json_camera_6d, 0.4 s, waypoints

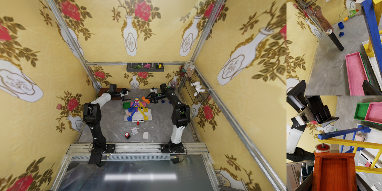R 44 40 806, -93 28 24, 35 52 78, 63. L -147 -4 904, 91 5 40, 3 98 -20, 86. Camera 893, -1 -65 -76
{"right": {"position": [0.044, 0.040, 0.806], "rotation": [-0.099, -0.808, 0.580, 0.355, 0.516, 0.779], "gripper": 0.063}, "left": {"position": [-0.147, -0.004, 0.904], "rotation": [0.404, -0.194, -0.894, 0.031, 0.980, -0.199], "gripper": 0.086}}

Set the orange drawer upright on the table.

{"right": {"position": [0.103, 0.138, 0.812], "rotation": [-0.372, -0.918, 0.136, 0.395, -0.025, 0.918], "gripper": 0.022}, "left": {"position": [-0.150, 0.054, 0.968], "rotation": [0.683, -0.428, -0.592, 0.016, 0.818, -0.574], "gripper": 0.086}}
